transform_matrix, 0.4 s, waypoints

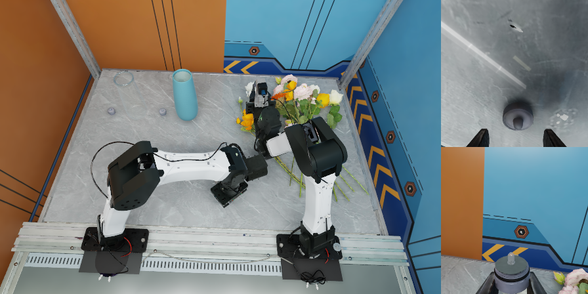R 509 -141 176, 98 9 15, 8 -99 11, 25. L 142 -46 35, -1 0 -100, 65 -76 0, 47. Camera -139 -12 837, 51 0 -86, 3 -100 2
right matrix: -0.158 0.075 0.985 0.509 0.102 -0.991 0.092 -0.141 0.982 0.115 0.149 0.176; gripper: 0.025
left matrix: 0.762 0.648 -0.006 0.142 0.648 -0.762 0.000 -0.046 -0.005 -0.004 -1.000 0.035; gripper: 0.047

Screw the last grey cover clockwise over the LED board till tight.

right gripper: 0.000
left matrix: 0.767 0.642 -0.005 0.143 0.642 -0.767 -0.008 -0.047 -0.008 0.003 -1.000 0.017; gripper: 0.048
